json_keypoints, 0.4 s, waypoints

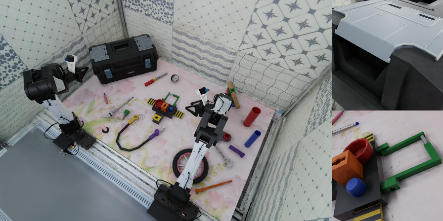R 458 -119 65, -12 93 -35, 89 -6 -46, 57. L 313 506 141, 98 -4 -20, -1 -99 10, 0. Camera -131 -339 964, 46 30 -84, 54 -84 0
{"right": {"points": [471.7, -231.0, 106.9, 423.4, -117.1, 82.6, 492.1, -121.7, 47.3]}, "left": {"points": [195.7, 510.0, 166.0, 312.9, 495.9, 142.5, 313.2, 515.8, 140.4]}}

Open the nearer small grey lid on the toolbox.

{"right": {"points": [471.8, -230.9, 106.9, 423.2, -117.1, 82.7, 492.3, -121.7, 47.2]}, "left": {"points": [196.8, 528.3, 169.0, 315.7, 514.2, 156.8, 316.4, 534.2, 156.7]}}
